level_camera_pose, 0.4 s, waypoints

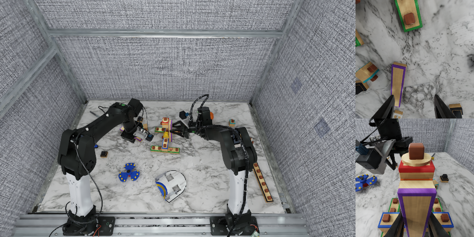R -23 744 552, -97 20 9, 10 1 100, 31. L -220 778 517, 1 99 12, -37 11 -92, 53. Camera 869, 0 77 64, 100 -1 0
R494686388403520509510501600031 L445695379501599512463511408053

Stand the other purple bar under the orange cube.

R494686388403521510510501599000 L444702393464591522448501415053
